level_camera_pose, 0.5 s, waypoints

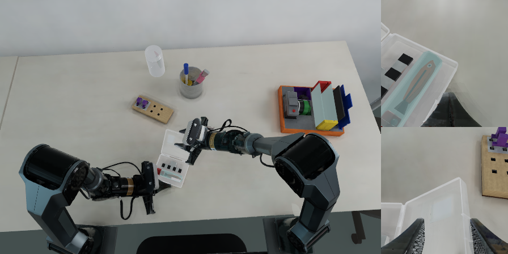R -38 800 294, -78 56 26, 31 -1 95, 43. L -85 845 143, 76 63 12, 16 0 -99, 0. Camera 860, -1 92 39, 100 1 0
R490700324422556526531499595043 L479711286576563512516500401000

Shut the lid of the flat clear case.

R487692313421556525530500595044 L479711285576563512516500401000
